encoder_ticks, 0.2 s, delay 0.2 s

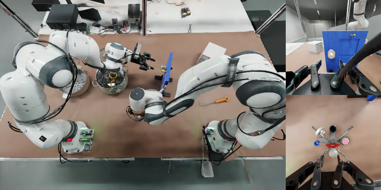R joints 43 31 35 -117 -19 143 101, 100 62 75, -12 3 -99, -19 -98 -1, 46. L joints -37 34 0 -104 -97 119 136, 463 -57 205, -20 -94 -28, -98 21 0, 68. Camera -51 22 935, 35 1 -94, 0 -100 -1
2536,2406,2444,720,1837,3669,3201,46,1630,2434,2046,866,940,3401,3599,68

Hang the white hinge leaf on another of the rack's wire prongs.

2481,2298,2506,693,1918,3591,3122,46,1630,2434,2046,866,940,3401,3599,68
